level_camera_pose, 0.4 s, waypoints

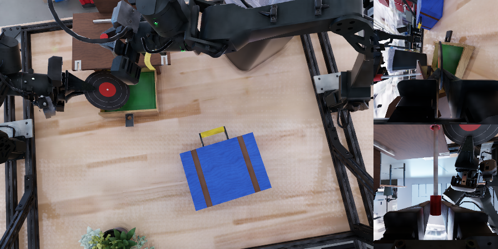R -169 466 264, -91 37 16, -17 0 -98, 17. L -253 602 204, 91 42 6, -40 90 -20, 4. Camera 697, 0 98 18, 100 0 0
R458616316409537516483500402017 L437650301591542506460590480004

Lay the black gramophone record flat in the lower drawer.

R458616316408537516483500401007 L442653302591541506461590479000
